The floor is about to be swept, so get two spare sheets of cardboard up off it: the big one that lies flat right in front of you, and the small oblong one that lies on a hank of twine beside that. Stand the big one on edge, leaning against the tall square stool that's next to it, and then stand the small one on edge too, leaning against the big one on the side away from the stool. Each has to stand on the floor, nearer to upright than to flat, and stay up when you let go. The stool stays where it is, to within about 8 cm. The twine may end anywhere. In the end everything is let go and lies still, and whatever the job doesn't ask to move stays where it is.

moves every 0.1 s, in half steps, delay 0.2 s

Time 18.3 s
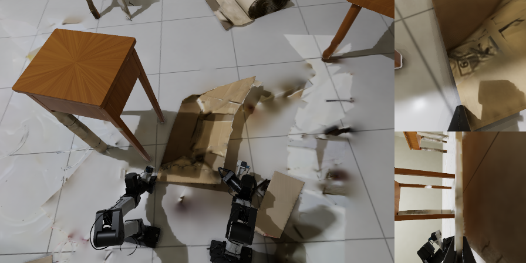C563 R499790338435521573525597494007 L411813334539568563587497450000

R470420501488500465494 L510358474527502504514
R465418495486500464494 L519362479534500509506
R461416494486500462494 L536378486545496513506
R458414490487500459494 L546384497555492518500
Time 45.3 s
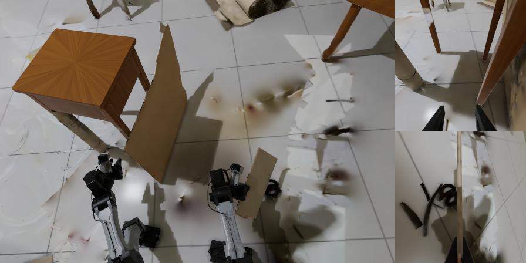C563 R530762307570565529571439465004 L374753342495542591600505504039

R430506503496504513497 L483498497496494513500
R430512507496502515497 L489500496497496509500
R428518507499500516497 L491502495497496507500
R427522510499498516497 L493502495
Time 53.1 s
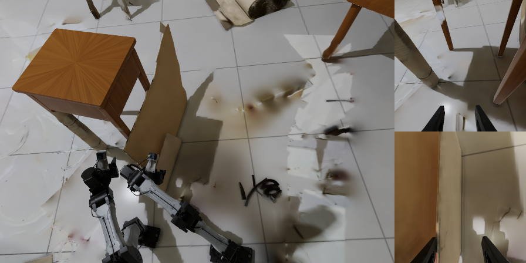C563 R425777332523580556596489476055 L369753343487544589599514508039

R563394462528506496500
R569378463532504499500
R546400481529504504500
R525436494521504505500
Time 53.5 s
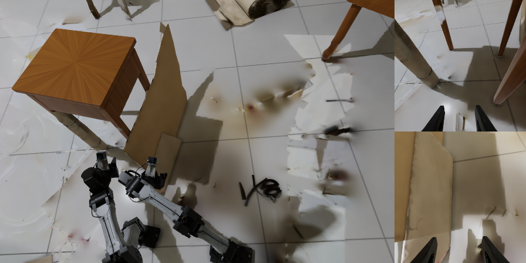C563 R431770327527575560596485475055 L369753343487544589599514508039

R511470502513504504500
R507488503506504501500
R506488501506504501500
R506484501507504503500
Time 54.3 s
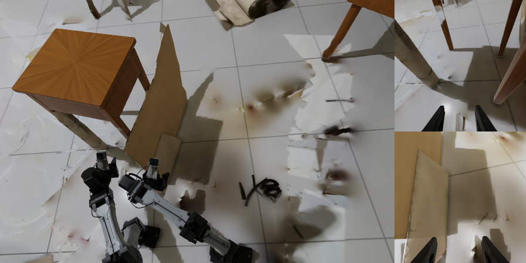C563 R435760325528569567595489472055 L369753343487544589599514508039

R502490498
R502492498
R502494498
hold
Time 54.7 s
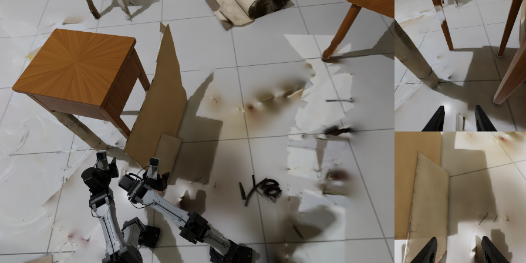C563 R435760325527568568595490471055 L369753343487544589599514508039

hold
hold
hold
hold
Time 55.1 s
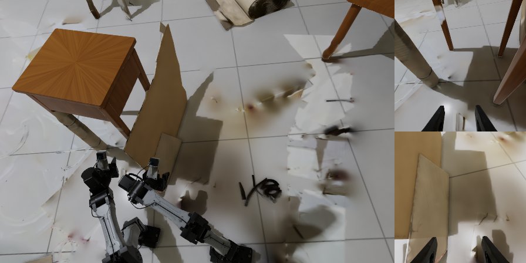C563 R435759325527568568595491471055 L369753343487544589599514508039

hold
hold
hold
hold
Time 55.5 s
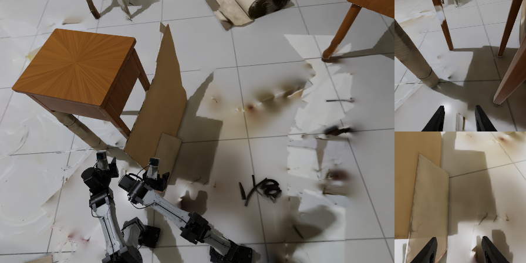C563 R435759325527568568595491471055 L369753343487544589599514508039

hold
hold
hold
hold
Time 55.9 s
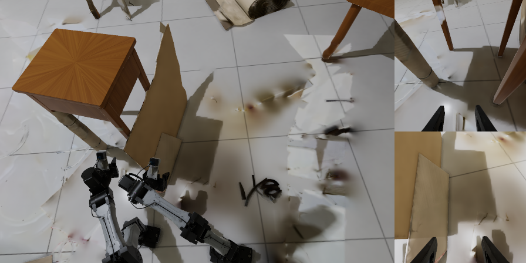C563 R435759325527568568595491471055 L369753343487544589599514508039

hold
hold
hold
hold
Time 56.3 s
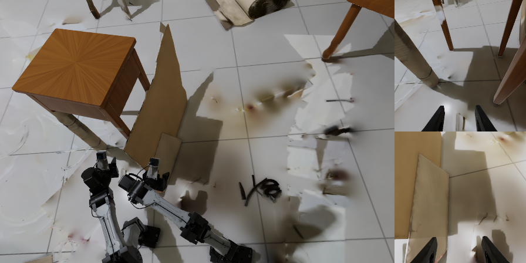C563 R435759325527568568595491471055 L369753343487544589599514508039

done
